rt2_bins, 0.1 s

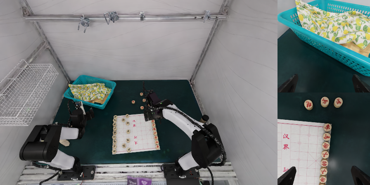R 297 -158 123, 35 4 -94, 16 -99 1, 92. L 376 330 79, 88 21 -42, 24 -97 1, 93. Camera -127 -52 872, 64 -1 -77, -2 -100 0

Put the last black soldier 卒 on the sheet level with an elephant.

0 131 123 128 128 128 130 0 128 128 128 128 128 128 0
